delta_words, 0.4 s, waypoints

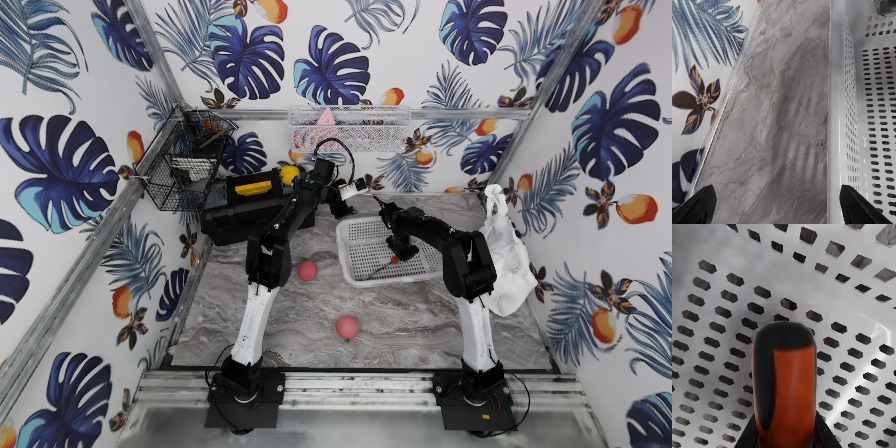R 239 853 563, 22 96 14, 53 0 -85, 28. L 53 712 693, 65 66 38, 23 31 -92, 80. Camera 878, 0 77 64, 100 0 0

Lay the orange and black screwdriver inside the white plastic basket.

R left 1 up 4 tipaway 1 tipleft 1 open 22 L right 0 tipaway 0 close 1
